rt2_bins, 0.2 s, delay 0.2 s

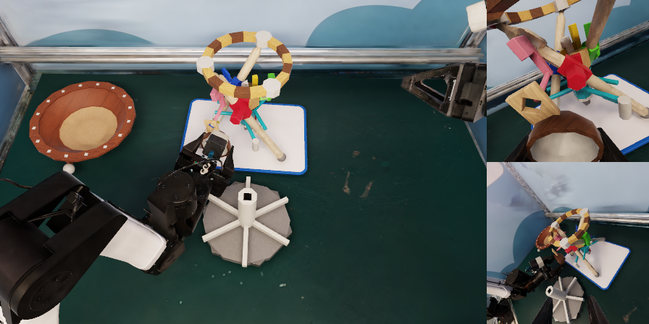R 370 -240 345, 57 74 -36, 56 -67 -49, 31. L 427 57 114, 95 -31 -6, -32 -90 -29, 61. Camera 4 10 703, 54 -1 -84, -1 -100 1

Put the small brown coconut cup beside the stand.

0 128 128 128 128 128 128 170 131 127 126 128 128 128 203
